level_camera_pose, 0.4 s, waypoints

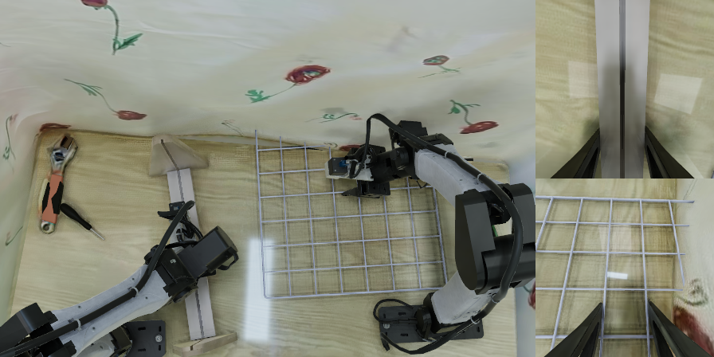R 164 1042 258, -60 80 -1, -7 -4 100, 55. L -157 1042 104, -6 95 32, 98 0 18, 50. Camera 1063, 0 97 24, 100 0 0
R541760315440580499493496600055 L461760276494595532598500518050

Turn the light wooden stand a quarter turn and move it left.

R539760313435576497493498600014 L461760276493594532598501518008
